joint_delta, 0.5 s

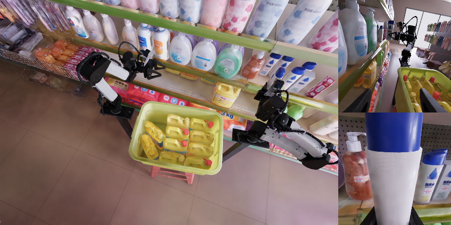R joints 66 7 19 -10 79 -4, 189 -404 419, 97 -23 0, -23 -97 5, 37. L joints -24 82 21 77 71 -26, 192 162 385, -9 -99 9, -98 10 19, 68. Camera -407 -17 1077, 45 10 -89, 22 -98 0

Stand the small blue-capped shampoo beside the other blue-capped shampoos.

R278642477687256522463 L500500500500500500501
